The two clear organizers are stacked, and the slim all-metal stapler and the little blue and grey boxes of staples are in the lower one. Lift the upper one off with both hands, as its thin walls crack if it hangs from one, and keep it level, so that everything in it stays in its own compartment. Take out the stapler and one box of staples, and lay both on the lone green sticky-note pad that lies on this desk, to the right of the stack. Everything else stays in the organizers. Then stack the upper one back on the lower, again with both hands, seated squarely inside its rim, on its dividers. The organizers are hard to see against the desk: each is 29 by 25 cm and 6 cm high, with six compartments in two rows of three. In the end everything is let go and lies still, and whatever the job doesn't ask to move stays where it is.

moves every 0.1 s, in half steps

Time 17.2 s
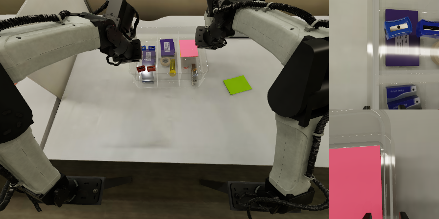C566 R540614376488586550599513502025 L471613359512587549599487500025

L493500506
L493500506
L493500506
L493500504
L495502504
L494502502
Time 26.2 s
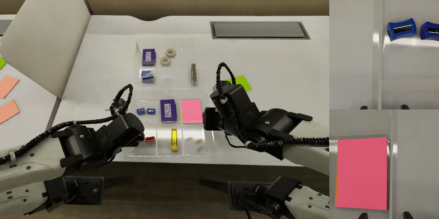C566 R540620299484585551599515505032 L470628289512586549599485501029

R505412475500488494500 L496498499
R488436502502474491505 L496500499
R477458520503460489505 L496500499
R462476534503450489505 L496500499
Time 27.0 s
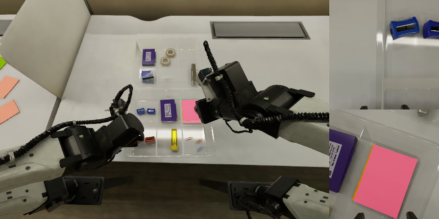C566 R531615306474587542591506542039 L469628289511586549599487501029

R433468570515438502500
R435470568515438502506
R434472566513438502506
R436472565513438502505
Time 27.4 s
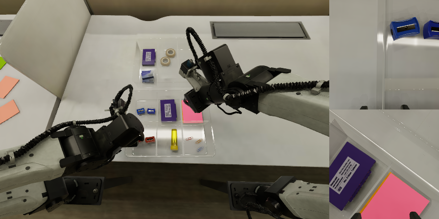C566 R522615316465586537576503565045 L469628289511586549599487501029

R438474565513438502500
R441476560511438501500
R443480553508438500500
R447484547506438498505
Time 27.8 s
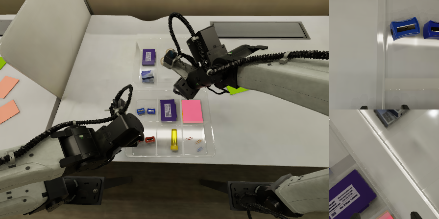C566 R512613327456584531554498584047 L469628289511586549599487501029

R450488542503438497505
R454492541503438495500
R454494541501438496500
R452500542499442496500
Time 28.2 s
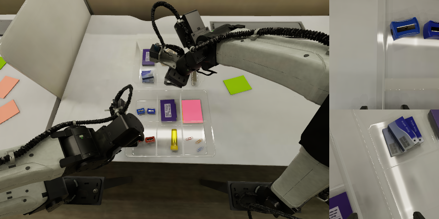C566 R502613337451584521529492596050 L469628289511586549599487501029

R452504542497446497500
R472504519495462497500
R478508511493472496500
R481508508489480497500
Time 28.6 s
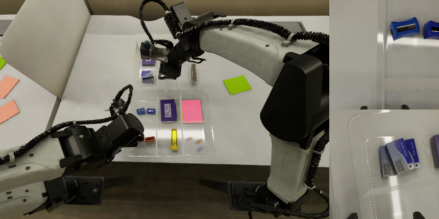C566 R495614344450585515511490599050 L469628289511586549599487501029

R470506519492484500500
R479508508490488501500
R487512498487490500500
R489506497490492501500
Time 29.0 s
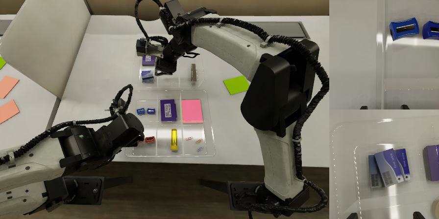C566 R492616349450585513508489599050 L469628289511586549599487501029

R485504500490494501500
R487504498490494501500
R487506498490496501500
R488508493490496501500
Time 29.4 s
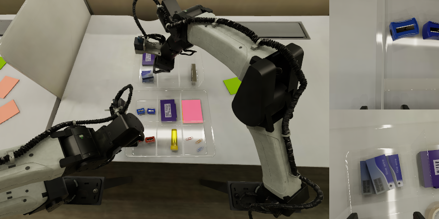C566 R490617352449585513508489599050 L469628289511586549599487501029

R488508493490496501500
R488506493490496501500
R491504490490496501500
R495504485490496501500
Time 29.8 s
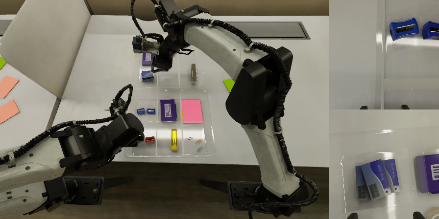C566 R489617354449585513507489599050 L469628289511586549599487501029

R497502482490496501500
R497502482490496501500
R497502482490496501500
R497500484490496503500
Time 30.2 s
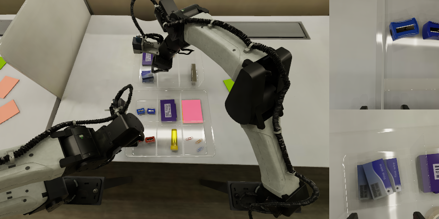C566 R489617353450586512507490599050 L469628289511586549599487501029

R498502486492496502500
R498502488494498502500
R498502494
hold
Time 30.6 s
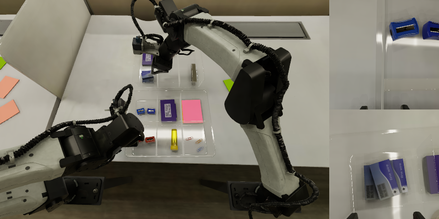C566 R488617351449585509506494600050 L469628289511586549599487501029

hold
hold
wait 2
R484516503500500500506
R472534504500502500506
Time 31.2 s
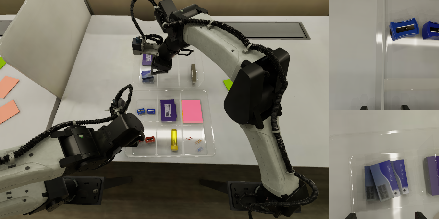C566 R487618351449585508506494600055 L469628289511586549599487501029

R472534504
R474538504
R475526516504506501500
R478518523507508504500
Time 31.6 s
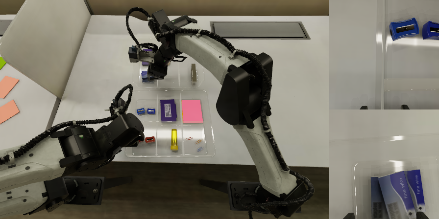C566 R483626349450586505504497600056 L469628289511586549599487501029

R480516525507508504500
R485510521507508502500
R489512520504508501500
R489512520506506500500
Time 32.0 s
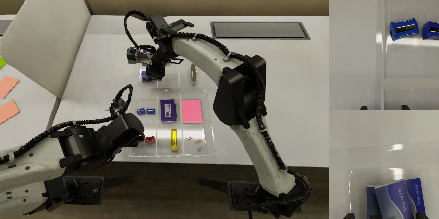C566 R481628350449586505504496600056 L469628289511586549599487501029

R489512520506506500500
R491514519506506500500
R492514521506508500500
R494512521506508500500
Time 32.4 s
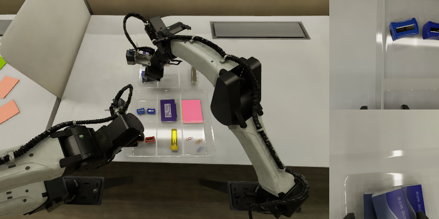C566 R480630350448586506504496600056 L469628289511586549599487501029

R497508518504508501500
R499508517504508499500
R500506515504506499500
R500506515504506499500
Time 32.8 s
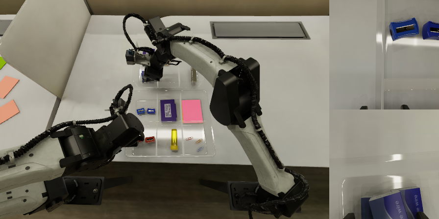C566 R479630351448585506504495600056 L469628289511586549599487501029

R502506514504506499500
R502506514504506499500
R503504511504506499460
R504504507501504498460
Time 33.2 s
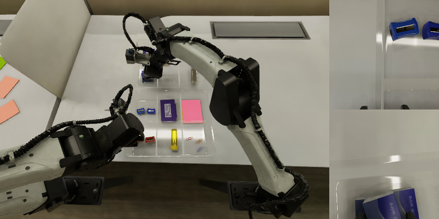C566 R479630352448585509507494600033 L469628289511586549599487501029

R503504503499502498463
R504506499499500498473
R504504499499500498473
R503504497499500498473
R503504497
R503504497
R503504497
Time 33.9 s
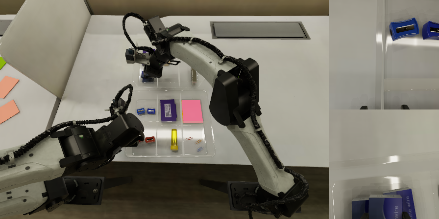C566 R479631353448585510507493599029 L469628289511586549599487501029

R503502497
R505502496
R505502496
R505502496
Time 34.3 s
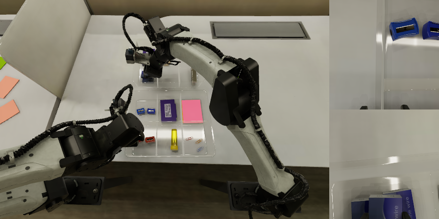C566 R479631353448585510507493599029 L469628289511586549599487501029

R503502495
R503502495
R503502495
R505502496
R505502496
R503502497
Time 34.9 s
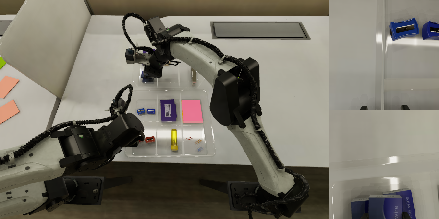C566 R479631353448585510507493599029 L469628289511586549599487501029

R503502497
hold
R505478494
R508456491498500501490
R512424486499500504490
R517394480500498508490
R520372477502498512490
R521352485506498519490
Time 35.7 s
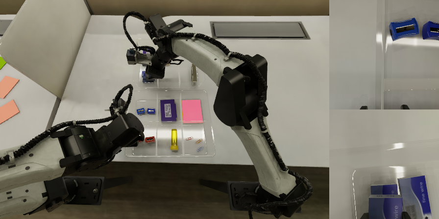C566 R483626348451587505507498600029 L469628289511586549599487501029

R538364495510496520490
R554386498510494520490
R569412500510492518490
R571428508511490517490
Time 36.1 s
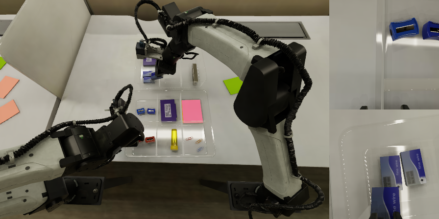C566 R494618345451587503508501600008 L469628289511586549599487501029

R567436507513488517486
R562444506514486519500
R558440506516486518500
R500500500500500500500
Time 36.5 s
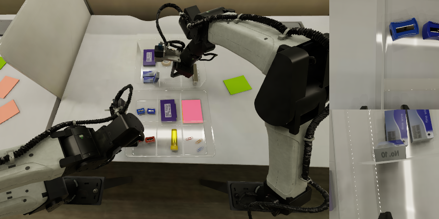C566 R509620343453588499507505600000 L469628289511586549599487501029

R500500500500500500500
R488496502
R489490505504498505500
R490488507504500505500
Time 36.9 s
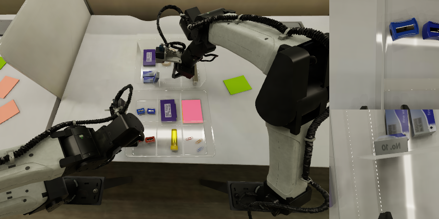C566 R509621342454589499507505600000 L469628289511586549599487501029

R490488509504500507500
R488486510504500507500
R489484512504500507500
R487482512504498507500
R487482512504500507500
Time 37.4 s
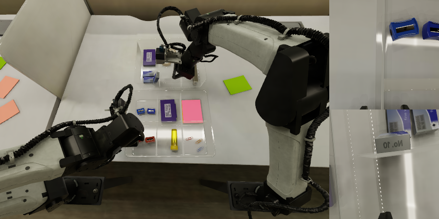C566 R509622342455589499507505600000 L469628289511586549599487501029

R487464512504498507514
R489450512504498507507
R482444510504496501511
R477450501502494493505
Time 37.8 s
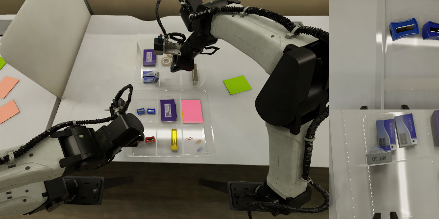C566 R507613346452587504507499600012 L469628289511586549599487501029

R461474497505488482522
R455502488505486474517
R467524481500486473509
R480532481500490473513
